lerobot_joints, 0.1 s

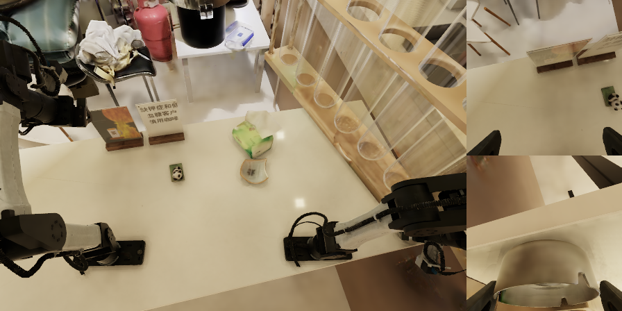R joints -92 102 61 -48 -22 95, 50 -612 29, 37 -2 -93, 12 99 3, 94. L joints 13 76 97 -83 5 12, 273 358 304, 47 1 -88, 0 -100 -1, 94. Camera -160 -30 841, 51 -3 -86, -3 -100 2
{"right_j1.pos": -92.4, "right_j2.pos": 102.2, "right_j3.pos": 60.7, "right_j4.pos": -48.3, "right_j5.pos": -22.0, "right_j6.pos": 95.1, "right_grip.pos": 100, "left_j1.pos": 13.1, "left_j2.pos": 76.5, "left_j3.pos": 97.1, "left_j4.pos": -83.3, "left_j5.pos": 5.3, "left_j6.pos": 12.1, "left_grip.pos": 100}

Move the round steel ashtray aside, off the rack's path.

{"right_j1.pos": -92.1, "right_j2.pos": 102.4, "right_j3.pos": 58.7, "right_j4.pos": -45.0, "right_j5.pos": -21.7, "right_j6.pos": 95.6, "right_grip.pos": 100, "left_j1.pos": 13.1, "left_j2.pos": 76.5, "left_j3.pos": 97.1, "left_j4.pos": -83.3, "left_j5.pos": 5.3, "left_j6.pos": 12.1, "left_grip.pos": 100}
